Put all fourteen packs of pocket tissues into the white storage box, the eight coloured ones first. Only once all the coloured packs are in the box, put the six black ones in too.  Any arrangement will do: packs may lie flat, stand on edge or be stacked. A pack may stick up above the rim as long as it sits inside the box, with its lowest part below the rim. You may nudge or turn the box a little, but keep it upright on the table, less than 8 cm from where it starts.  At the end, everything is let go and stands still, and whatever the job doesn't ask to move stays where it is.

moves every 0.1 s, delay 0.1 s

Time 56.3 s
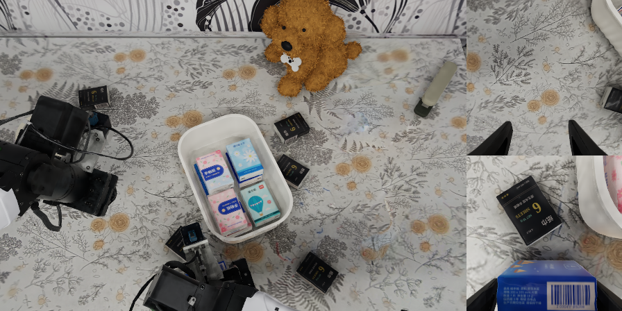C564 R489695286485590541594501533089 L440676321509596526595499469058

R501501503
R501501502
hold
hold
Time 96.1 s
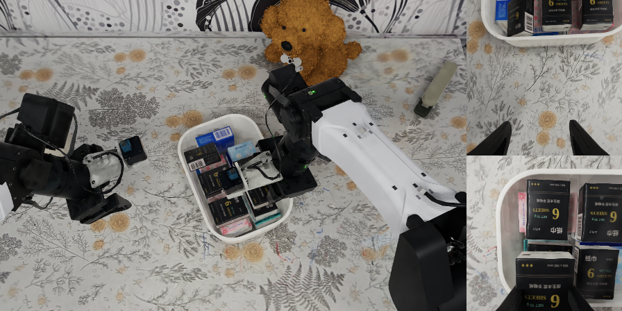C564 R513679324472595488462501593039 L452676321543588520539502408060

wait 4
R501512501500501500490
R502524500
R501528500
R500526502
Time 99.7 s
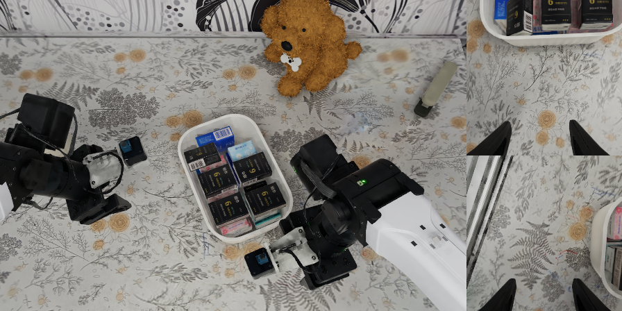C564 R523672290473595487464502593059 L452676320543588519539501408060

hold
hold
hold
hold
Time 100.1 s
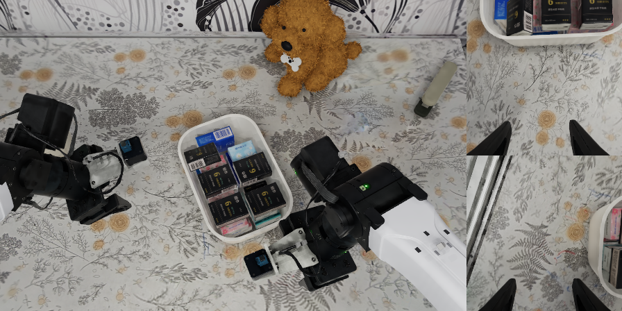C564 R523672290472595489464501593059 L452676320543588519539501408060

hold
hold
hold
hold
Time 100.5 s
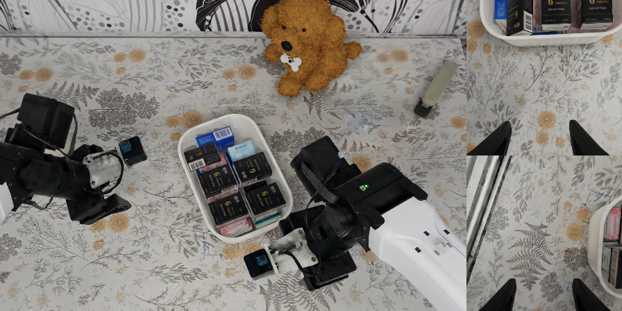C564 R523672290472595489464501593059 L452676320543588519539501408060

hold
hold
hold
hold
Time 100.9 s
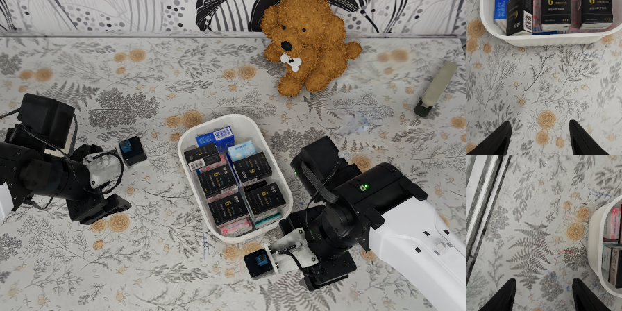C564 R523672291473596489464501593059 L452676320543588519539501408060

hold
hold
hold
hold
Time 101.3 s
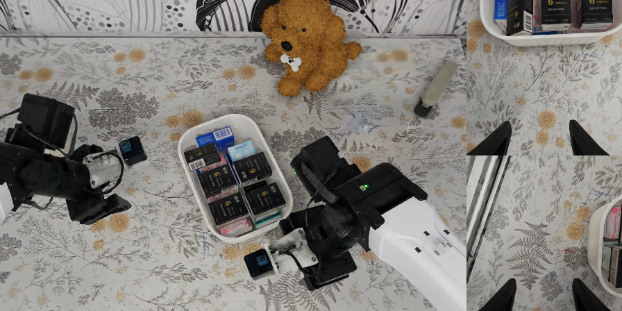C564 R523672291473596489464501593059 L452676320543588519539501408060

done
